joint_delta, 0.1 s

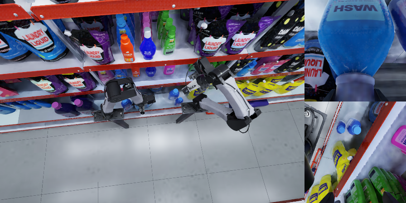R joints 30 44 60 -90 5 -89, 105 -261 521, 27 7 -96, 83 48 27, 65. L joints -78 115 36 -5 -29 101, 139 84 232, 49 3 -87, -4 100 1, 48. Camera -215 23 1288, 28 -2 -96, -9 -100 0

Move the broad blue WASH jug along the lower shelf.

R500500500500500500499 L499518494508523502525
